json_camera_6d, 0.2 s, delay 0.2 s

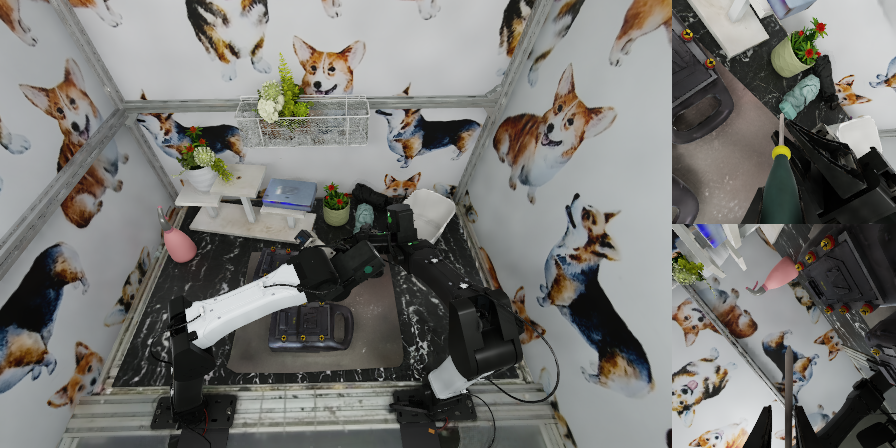R 8 58 804, -95 5 30, 12 97 22, 15. L 3 79 736, 1 -21 98, 65 -74 -17, 19. Camera 880, -1 -65 -76
{"right": {"position": [0.008, 0.058, 0.804], "rotation": [0.279, -0.245, 0.928, 0.119, 0.968, 0.220], "gripper": 0.015}, "left": {"position": [0.003, 0.079, 0.736], "rotation": [-0.758, -0.639, -0.129, 0.652, -0.739, -0.170], "gripper": 0.019}}

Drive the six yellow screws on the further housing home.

{"right": {"position": [0.007, 0.058, 0.803], "rotation": [0.274, -0.247, 0.930, 0.120, 0.968, 0.222], "gripper": 0.045}, "left": {"position": [0.003, 0.079, 0.736], "rotation": [-0.759, -0.637, -0.135, 0.651, -0.740, -0.170], "gripper": 0.000}}
